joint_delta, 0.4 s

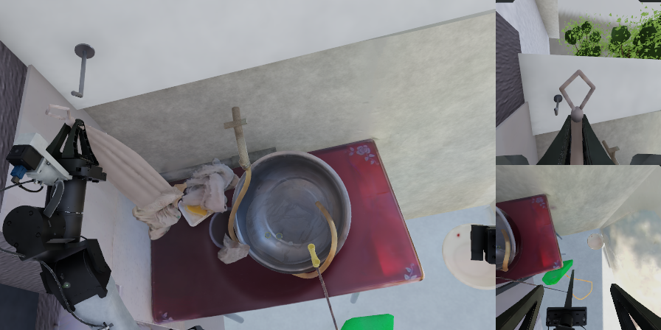R joints -12 76 99 -83 -5 -12, 277 -354 321, 49 -1 -87, 2 -100 3, 92. L joints 30 82 130 -30 27 -9, 314 399 680, 96 2 28, 2 -100 0, 15. Camera 7 -25 1154, 44 22 -87, 11 -98 -19

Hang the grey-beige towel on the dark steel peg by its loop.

L538538483477526526485
